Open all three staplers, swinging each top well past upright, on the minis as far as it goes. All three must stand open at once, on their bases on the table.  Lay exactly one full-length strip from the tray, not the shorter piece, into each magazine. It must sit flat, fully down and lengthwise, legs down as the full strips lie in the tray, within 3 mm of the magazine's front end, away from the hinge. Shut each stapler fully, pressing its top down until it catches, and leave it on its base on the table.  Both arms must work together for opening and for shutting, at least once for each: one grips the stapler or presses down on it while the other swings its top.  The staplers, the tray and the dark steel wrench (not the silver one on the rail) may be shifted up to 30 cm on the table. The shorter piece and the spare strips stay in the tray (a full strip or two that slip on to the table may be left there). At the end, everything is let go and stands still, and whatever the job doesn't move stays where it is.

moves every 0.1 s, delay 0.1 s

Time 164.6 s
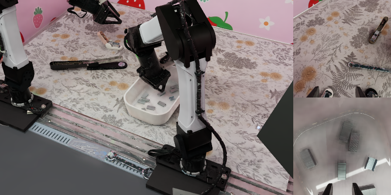C544 R510692457524595520564499424026 L476663525581558513518497402047

hold
R500506501
R500512502
R501516503
R502517502
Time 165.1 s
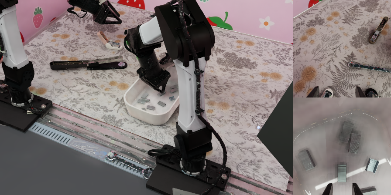C544 R510694458525595519565498424026 L476663525581558513518497402047

R502514502
R500511503
R499506503
R499504502
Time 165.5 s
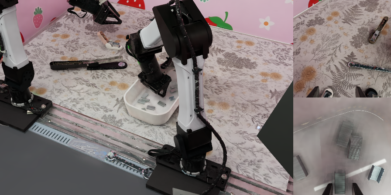C544 R510698458525595519565498424026 L476664525580558513518497402047

R499502501
hold
R500502500500500502495
R500502500500500502495
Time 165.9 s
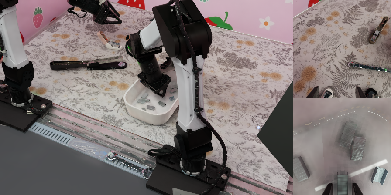C544 R510699458525595520565499424024 L476664525580558513518497402047

R500501499500500501495
R498500499500500502495
R497500500500500502495
R497500500500500502495
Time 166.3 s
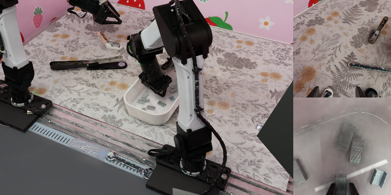C544 R511699458525595519564499424018 L476664525580558513518497402047

R498500499500500501495
R498500499500500501495
R498500499500500501495
R498500499500500501495
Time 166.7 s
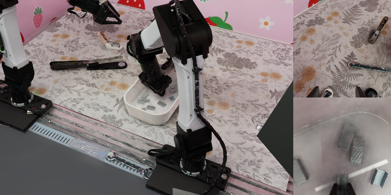C544 R511699458524595520564499424012 L476664525580558513518497402047

hold
hold
R498500499500500501508
R497487503504500503500
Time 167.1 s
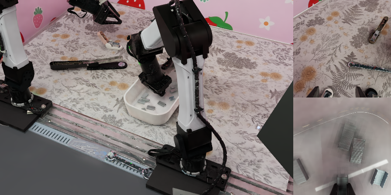C544 R511699458524595520564499424011 L476664525580558513518497402047

R495475507508500505500
R496476508508500504500
R498480508507500502500
R501490505503501499500
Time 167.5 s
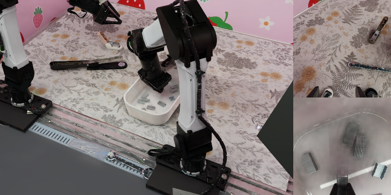C544 R509695459520595524565506424011 L476664525580558513518497402047

R501495504
R502495504
R502495504
R502495504
R502495504
R502495505
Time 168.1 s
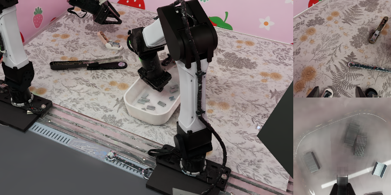C544 R509694459519595524564506424011 L476664525580558513518497402047

R502496504
R502498503
hold
hold
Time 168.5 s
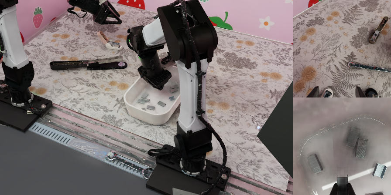C544 R510693460521594526564507423011 L476664525580558513518497402047

hold
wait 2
R498493502503499502500
R498486504505499503500
R495473507508496504500
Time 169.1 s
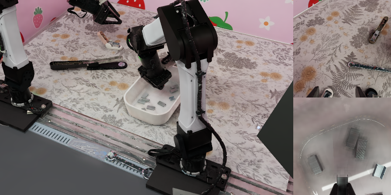C544 R510693460521594526564507423011 L476664525580558513518497402047

R492461509510492505500
R489463509506484503500
R487469508501478500500
R486480505496474498500
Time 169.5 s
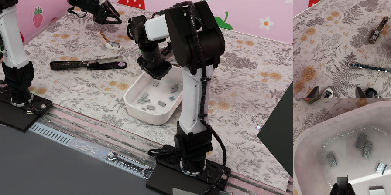C544 R508682464517592536569515429011 L476664525580558513518497402047

R485486500493472497500
R486490499492470497500
R487492500492470497500
R489494503491469496500
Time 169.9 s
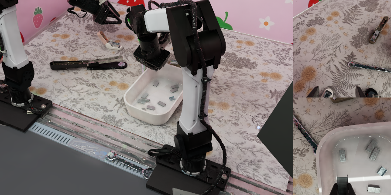C544 R505676466512592536584510447011 L476664525580558513518497402047

R492496506491470495500
R497498509491470494500
R499499510491470494500
R503500513491470493500
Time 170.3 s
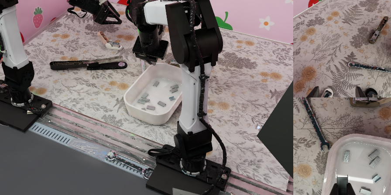C544 R504673469508594533596502471011 L476664525580558513518497402047

R504501516491470493500
R508503518491470493500
R511504519490470493500
R514506519490470493500
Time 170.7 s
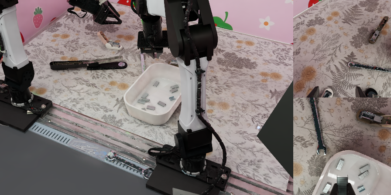C544 R507671476509595529600492496011 L476664525580558513518497402047

R516507520490470493500
R516509519490469494500
R516510518490469494500
R515511517490469495500
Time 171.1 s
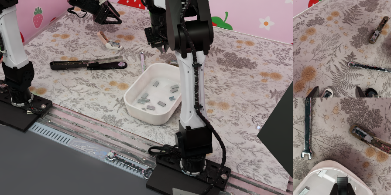C544 R514672484511596524596484522011 L476664525580558513518497402047

R515512516490469495500
R514513516489469495500
R514515515489469495500
R513517513489469496500
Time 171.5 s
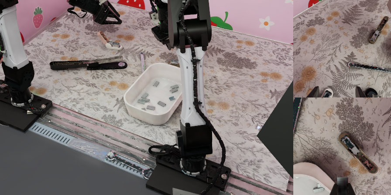C544 R520673491513597520586479547011 L476664525580558513518497402047

R512519511488470496500
R510520510488470496500
R508522510488470496500
R506524507488470496500
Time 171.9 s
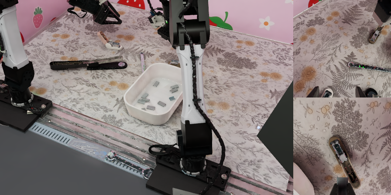C544 R525677497515598516568479570011 L476664525580558513518497402047

R505524506488472497500
R504519502490478498500
R504519500491482499500
R503518497492484499500
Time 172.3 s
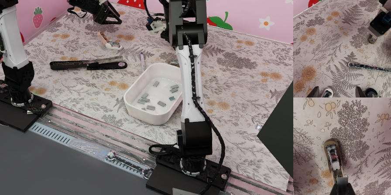C544 R527682500515598512549482585011 L476664525580558513518497402047

R503519498492486499500
R502519498493488499500
R502516498494491500500
R500515497495494501500
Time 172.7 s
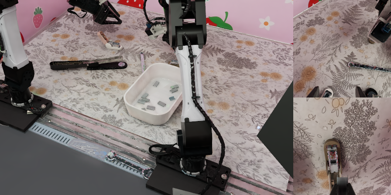C544 R527685500517598509538485591011 L476664525580558513518497402047

R498515497496497502500
R497517497497498502500
R497517497497499502500
R497517497497499502500
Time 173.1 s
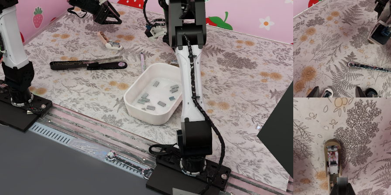C544 R527686500517598509535485592011 L476664525580558513518497402047

R498517495496499502500
R498517494496498502500
R498517494496498502500
R498516494496499502500
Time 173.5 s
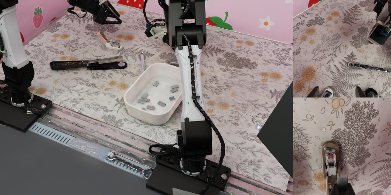C544 R527686501517598510535484592011 L476664525580558513518497402047

R497513495496499502500
R497512495496499502500
R498510496497499502500
R498506496498499502500
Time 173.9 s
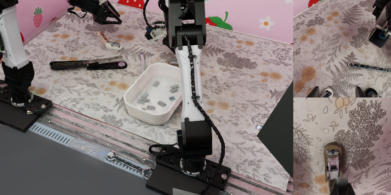C544 R527689500517598508535486593011 L476664525580558513518497402047

R498502498
hold
R500498501
R500498501
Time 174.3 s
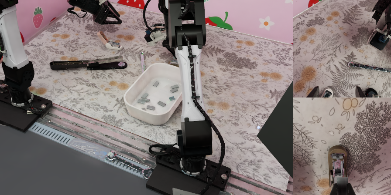C544 R527691499516599507534488593011 L476664525580558513518497402047

R501498501
R501498501
R500498501
R500498501
R500498501
R499501501
R498504501500498501500
R498507501
R498510500
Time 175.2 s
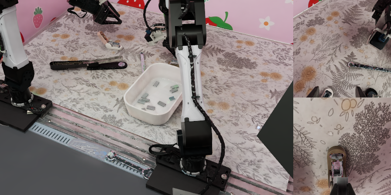C544 R527691500515599507534488593011 L476664525580558513518497402047

R498512499
R498512499
R498511499
R499510499
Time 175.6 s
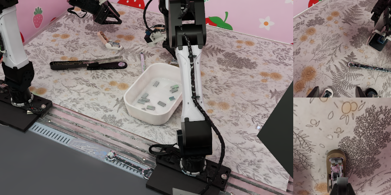C544 R527692500514599508533488593011 L476664525580558513518497402047

R499509498
R499508498
R499508498
R499508497
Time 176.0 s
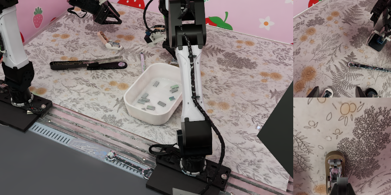C544 R527693500514599509533487593011 L476664525580558513518497402047

R499507497
R499504498
R499502499
hold
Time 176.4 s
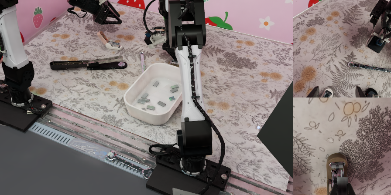C544 R527694500514599507533488594011 L476664525580558513518497402047

hold
R499501497499500500500
R499501495498501500500
R498501494
R498500494497501501500
R498500494497501501500
R498499494497502501500
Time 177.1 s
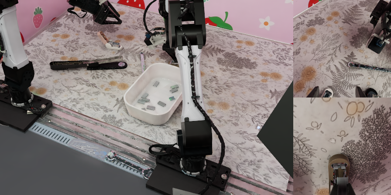C544 R526695499514599506533489594011 L476664525580558513518497402047

R498499495
R499498495
R499498496
R499498496
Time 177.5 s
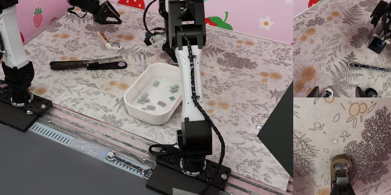C544 R526695499513599506533490594011 L476664525580558513518497402047

R499498497
R500497498
R499496500
R499497502502501501500
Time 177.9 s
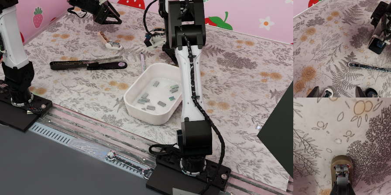C544 R526695498513599503534492594011 L476664525580558513518497402047

R498498504
R497499504502500502500
R495499505503500503500
R495499506503500503500
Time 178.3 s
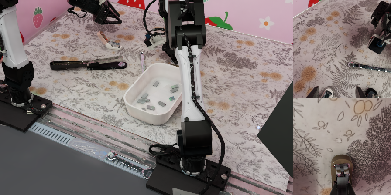C544 R526695498513599503535493593011 L476664525580558513518497402047

R494499506503500503500
R494499506503500503500
R495499506503500503500
R496499506503499502500
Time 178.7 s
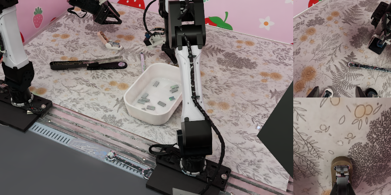C544 R525695498511599503536493593011 L476664525581558513518497402047

R497499505503499502500
R497499505503499501500
R498499505503499501500
R499499504
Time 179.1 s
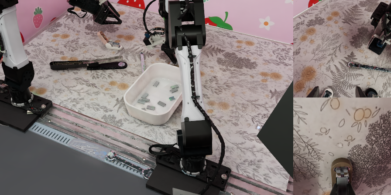C544 R525695498510599504536493593011 L476664525581558513518497402047

R499499503
hold
hold
hold
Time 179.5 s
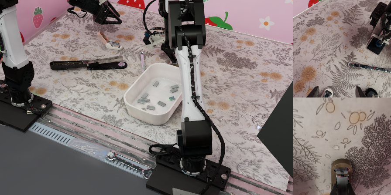C544 R524695499509599505536492593011 L476664525581558513518497402047

hold
R500497500
R500497499
R500497499
R500498500500500500514
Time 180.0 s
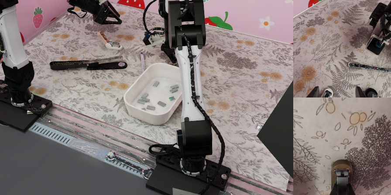C544 R524696499509599505535492593011 L476664525581558513518497402047

R500497500500500500508
R500497499
R500497500
R500490502502500500500
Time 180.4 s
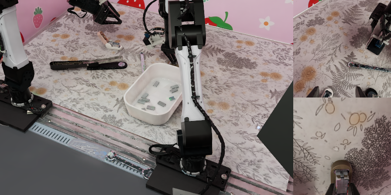C544 R524696499509599506535491593020 L476664525581558513518497402047

R500484503504500500500
R500471502506501503500 L514505497501506500500
R500459500508502507500 L528509495501511499500
R500460499507502507500 L532509495502512498500
R500460494506503511500 L538509491503515497500
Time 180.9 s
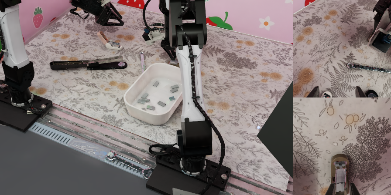C544 R523689499506599510535488593020 L479667525581559508514495401047

R502464489504504513500 L539507490504516495500
R504466485503505515500 L542507491505516495500
R505467485503504517500 L542511488504517495500
R505470486503503518500 L542513485504517495500
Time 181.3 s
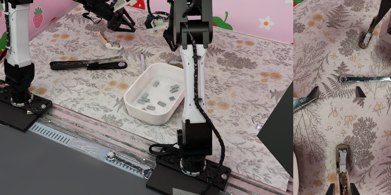C544 R524678496495599515539488591020 L491672521582557497500494400047

R505474486503502519500 L540513485504516494500
R512486489503500519500 L539515482503516494500
R517495492503498519500 L538515481503516494500
R520501497504497519500 L537515481503516494500
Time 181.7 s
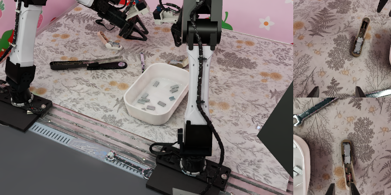C544 R527671492480596518544493589020 L503679516583554484485495401047

R524508502506496518481 L533515479503515494500
R526514504508494518481 L530515479503515494500
R527519505508494517494 L527514479503514494500
R518518505506495513500 L520508485503510495500
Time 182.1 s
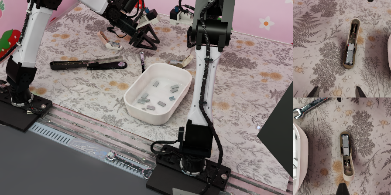C544 R537673490465591522544496590000 L512685510581551473471496404047

R513522505506495513500 L516506487502508495500
R510524503505495514500 L513504489502507496500
R509524502505496515500 L513505490502507496500
R512522502504497514500 L511506491502507497500
